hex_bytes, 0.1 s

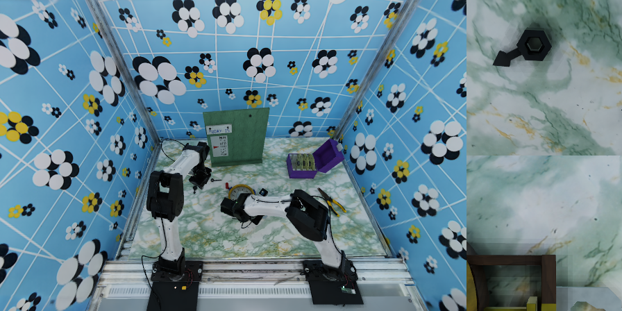R 99 868 378, 38 81 45, 76 0 -65, 15. L -166 822 493, 0 100 -3, 47 2 88, 33. Camera 893, -1 77 64, 100 2 0

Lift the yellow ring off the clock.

800800800800800800FFF7AC8288037FD8008DDA4B
